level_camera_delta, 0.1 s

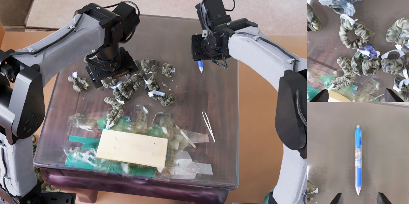R 152 752 535, -2 87 48, 100 0 5, 44. L -110 751 432, -1 100 -1, 89 1 46, 74. Camera 843, 0 90 44, 100 0 0

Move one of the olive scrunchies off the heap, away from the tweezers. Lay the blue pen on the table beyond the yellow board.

R500500500500500500501 L498501503500500500499
